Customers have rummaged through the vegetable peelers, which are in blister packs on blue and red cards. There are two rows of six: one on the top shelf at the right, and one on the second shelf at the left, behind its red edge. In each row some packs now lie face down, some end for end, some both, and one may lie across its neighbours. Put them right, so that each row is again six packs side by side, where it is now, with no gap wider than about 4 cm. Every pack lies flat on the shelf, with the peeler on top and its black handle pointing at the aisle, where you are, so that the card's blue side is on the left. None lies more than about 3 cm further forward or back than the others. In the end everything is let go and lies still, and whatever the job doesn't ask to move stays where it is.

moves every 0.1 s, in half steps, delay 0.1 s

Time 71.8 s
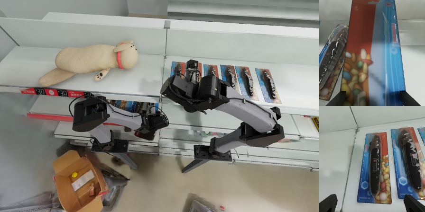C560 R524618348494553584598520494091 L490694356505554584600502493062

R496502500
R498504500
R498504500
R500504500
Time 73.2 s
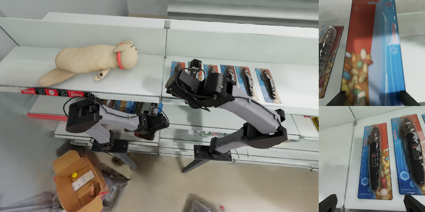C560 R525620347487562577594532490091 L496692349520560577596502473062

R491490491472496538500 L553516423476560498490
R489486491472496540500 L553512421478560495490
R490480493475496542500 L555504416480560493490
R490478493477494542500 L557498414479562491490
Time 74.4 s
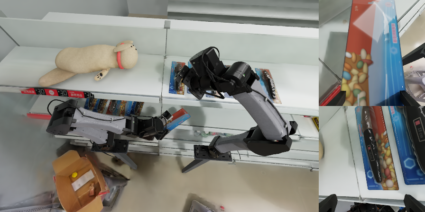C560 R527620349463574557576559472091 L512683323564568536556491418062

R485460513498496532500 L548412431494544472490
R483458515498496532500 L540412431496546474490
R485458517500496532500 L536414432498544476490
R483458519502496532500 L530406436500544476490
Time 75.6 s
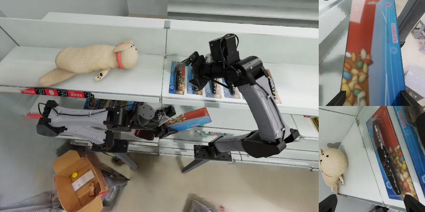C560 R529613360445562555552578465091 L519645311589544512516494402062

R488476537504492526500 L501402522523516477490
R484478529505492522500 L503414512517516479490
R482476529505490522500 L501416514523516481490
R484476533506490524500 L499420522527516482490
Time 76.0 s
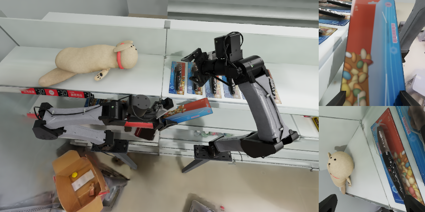C560 R530612364441558556546581464091 L518635317591538515516502401062

R490474539508492526500 L496420530531514482490
R493474543508490528500 L492414537537512482490
R493468541508488530500 L490412537543514483490
R490466533510488525500 L496426524535514486490
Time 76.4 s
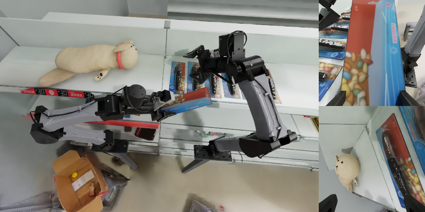C560 R532610368437552557538585464091 L516627326592532522517517403062

R489464523512486527500 L494426524539514490490
R489462517512484529500 L492428527546514491490
R496454506514484531500 L488424537552514493490
R498438494520482533500 L488424539556512494490
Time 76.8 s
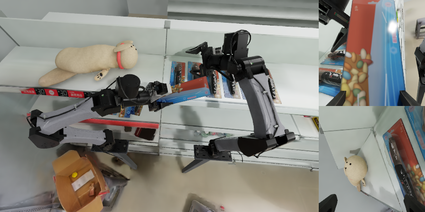C560 R534609372432545557530589465091 L513619334592527529519536409062

R497428478524480533500 L490426531558514498490
R498422468526478532500 L492430527558516500490
R498422462526478530500 L492434527558514502490
R498426462526476528500 L494440528558514504490
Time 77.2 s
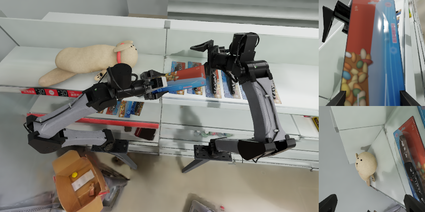C560 R536602370424531557517594472091 L507608344591519538519562424062

R497430458524476527500 L496444526559514506490
R499432456526476524500 L496446526559514508490
R501434452525474522500 L495446522557512508490
R501434448525474520500 L493444520557512510490
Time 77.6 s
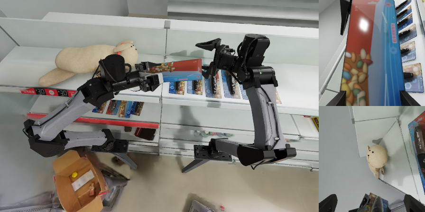C560 R538597366419520555509597478091 L504603350589514543516580442062

R498438444525472518500 L493446520557512510490
R494444440525470516500 L491446521559512512490
R490452437525468512500 L493450518557512512490
R486458437523468511500 L497452514553512513490
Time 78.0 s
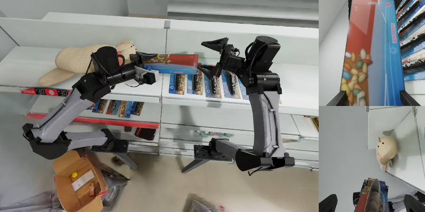C560 R539591360414509550502599487091 L499596356587509548510593465062

R487466445520472507500 L502460508543512509490
R485476451516474505500 L506466504534514506490
R483482459514476503500 L510472501528514504490
R484488463512476501500 L510474501524512502490
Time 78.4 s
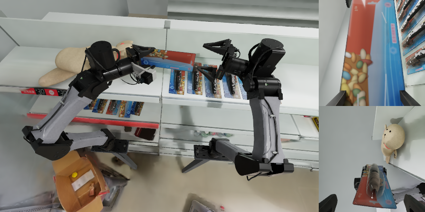C560 R538588353409502541499600493091 L496592359586506551502599484062

R484488467512478501500 L512474497522512501490
R486490467512480501500 L510472497520512499490
R484490467512480501500 L510472499518512499490
R484490465512480501500 L510470499518512499490
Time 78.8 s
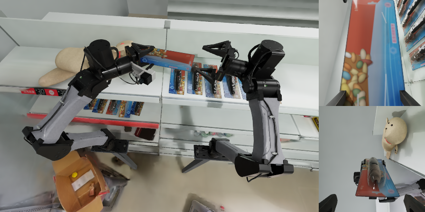C560 R537588351407501537499600494091 L495590360585505552499600492062

R484488467512482501500 L512472497516512497490
R488490475510484499500 L514480497512514497490
R491488479510486499500 L516482495508514496490
R493488482508488499500 L516482495508514496490
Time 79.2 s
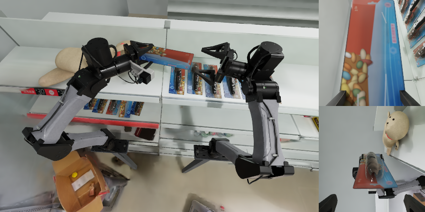C560 R536588349406500534499600495091 L494589361585504552497600496062

R493490484508490499500 L518482493506514494490
R493490484508490499500 L518482493506512494490
R493488484508490499500 L516482493506510494490
R495490488508492499500 L510480495506508494490
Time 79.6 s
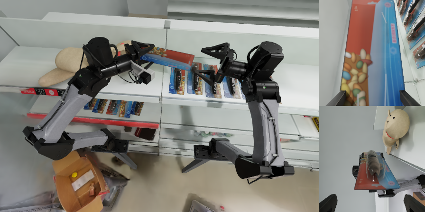C560 R535588348405500532499600495091 L496589361587505550497600496062

R498490492508494499500 L506480494506506494490
R498490494508496499500 L502484496504504494490
R500492498506498500500 L500492498
R500494500
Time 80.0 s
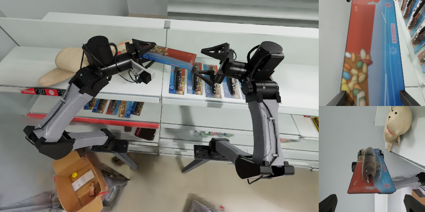C560 R535587347404499529499600498091 L497586360589500546500600500062

R500496502 L498504502
R500500504 L498506502
R500502504 L498506502
R500502504 L498506502
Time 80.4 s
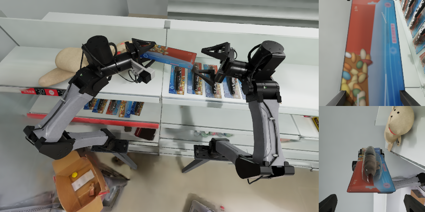C560 R535586346404499528499600499091 L497586360589500546500600500062

L498506502
L498506502
L500506500
L500506500
L500506500
L500506500
L500506500
L500506500
L500506500
L500506500
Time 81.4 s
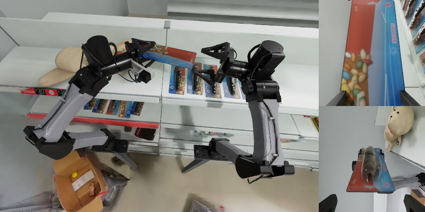C560 R535586347404499528499600499091 L497586360588500547501600499062

hold
hold
hold
hold
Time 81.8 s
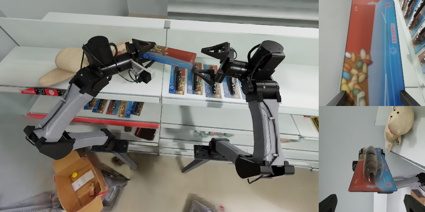C560 R535586347404499528499600499091 L497587360588501547500600498062

R488500499 L507498492
R476500498 L515498485
R470500498498500500500 L519500481498498500490
R474500504 L519500483
R483500509496508502500 L511500491496494498490
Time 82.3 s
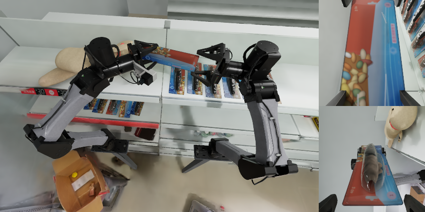C560 R530586344403499524499600499091 L499587357589501545500600498062

R485500511496508502500 L506500496496492498490
R487498509496508502500 L506500496496494498490
R486500507496508502500 L508500494496494500490
R489500509496508502500 L508500494
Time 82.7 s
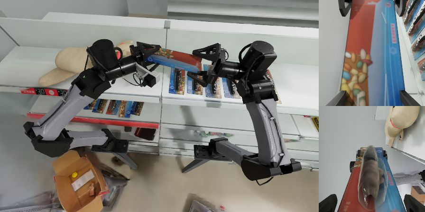C560 R527586344403499524499600498091 L501587356589500546501600497062

R493500508498508502500 L504500496
R497500508498508502500
R499500508498506500500 L500500500
R501502508498506500500 L500500500
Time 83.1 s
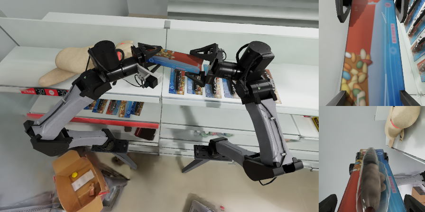C560 R525586344403499525499600498091 L502587355588501547501600497062

R502502508
R504502508498506500460
R504502506498504500460
R502502506498504500460
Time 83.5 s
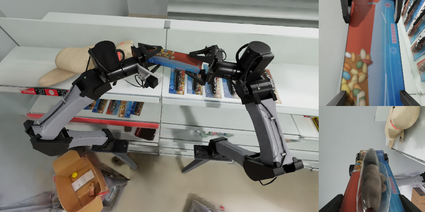C560 R525586344403500526499600498068 L502587355588500547501600497062

R502500504498504502460
R502500504498504502460
R502500504498504502460
R502500504
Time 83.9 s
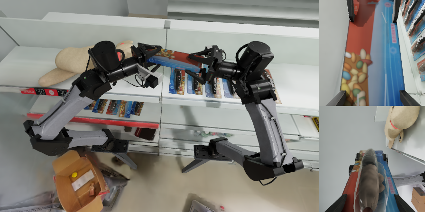C560 R525586344403500526499600497061 L502587355588501548501600496062

R502500504
R502500504
R502498504
R502498504
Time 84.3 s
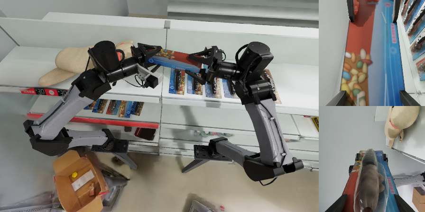C560 R525587344403499526498600496061 L502587355588501548501600496062

R502498504
R502498504
R502498504
R502498504
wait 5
L500500502500502498522
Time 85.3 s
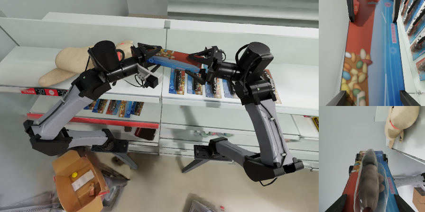C560 R525587344403499526498600496061 L502587355588501548501600496062

L500500502500500498522
L500500502500500498520
R495502490500492498490
R493506484498490498490
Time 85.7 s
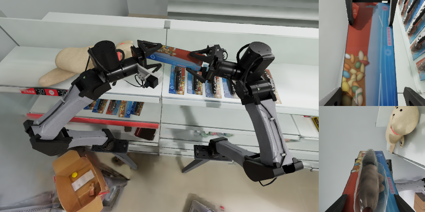C560 R526586347405498531497600497061 L502587355588501548501600496082

R493506484498490498490
R493506486498490498490 L479498489500510500511
R495506488498492498490 L463498478500516500511
R495504488498492498490 L450498471500520500506
R496504492500494498490 L464502462500520502500
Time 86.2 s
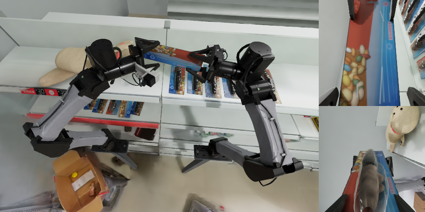C560 R526586346405498530497600497061 L499586356589500546501600497091

R498504494 L471510460498522504500
L480520465494520506500
L476526473495518508500
L478524473495516508500
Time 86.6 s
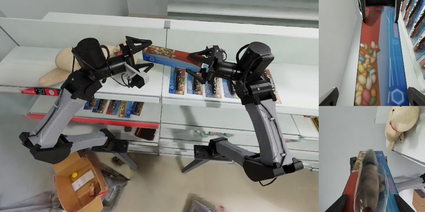C560 R526587345404499528498600497061 L493584352592498539503600499091

L480522473495514508500
L482522473492514506500
L482522475492512506500
L481520477492512506500
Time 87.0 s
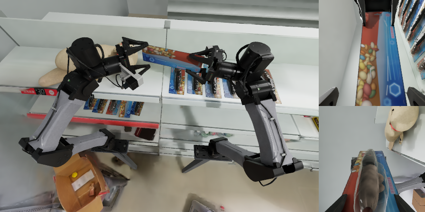C560 R526587345404499528498600497061 L491584350594498535502600500091

L487522479492510506500
R500498502543500487490 L491522485492508506500
R500498502587502475490 L495522486492506506500
R500498500622502466490 L495520488492502506500
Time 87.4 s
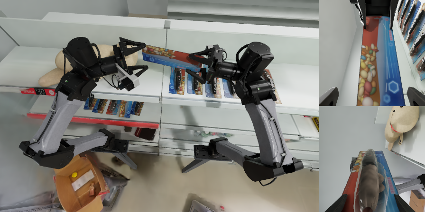C560 R525587345404499528501600506061 L489584349595498531502600500091

R500496498640502461490 L495520490492502504500
R500496498650502459490 L496520492492500504500
R502496498656502456490 L496516492494500504500
R502496498660502456490 L498514496494500504500
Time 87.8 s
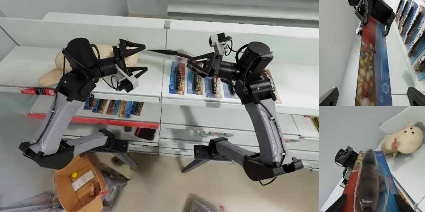C560 R526587346404500527519569570061 L488585347595500530500600499091

R500496498660502456490 L500510500
R500496498660502456490 L500506502
R500496498660502456490
R500496498662502456490
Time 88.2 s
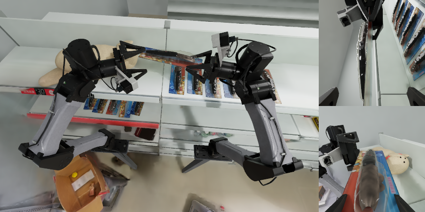C560 R526587346404500527527498596061 L488587347595502530499600496091

R500496498662502456490
R500496496660502456490
R500498496660502456490
R500498498660502456490
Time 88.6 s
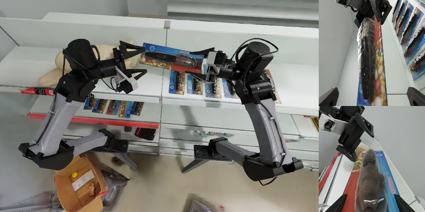C560 R526586346404501527518427566061 L488587347595502530499600496091

R500498498660502456490
R500498498616502469490
R500498498573502479490
R500498498537500490490
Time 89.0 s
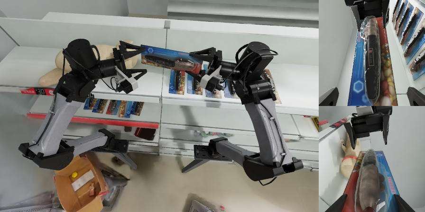C560 R526586346404501527502401511061 L488587347595502530499600496091

R500498498518500495490
R500498498508500499490
hold
hold
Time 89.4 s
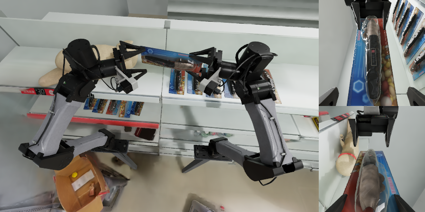C560 R526586346404501527500400503061 L488587347595502530499600496091

hold
R492498493 L502496502500498498500
R483498489498498502490 L502496504500496498500
R477500487 L504498506500494498500
R480500493496502500490 L504498508500492498500
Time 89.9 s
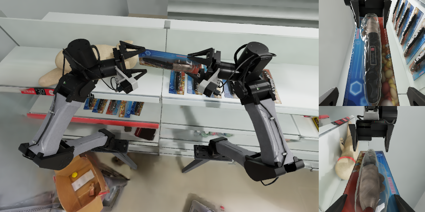C560 R523586343403500523500400502061 L488587347595502530499600496091

R486502499496504500490 L504498508500492498500
R490502503494506500490 L505498510500490498500
R490502505494506500490 L505498512500490498500
R490502503494506500490 L505498512500490498500
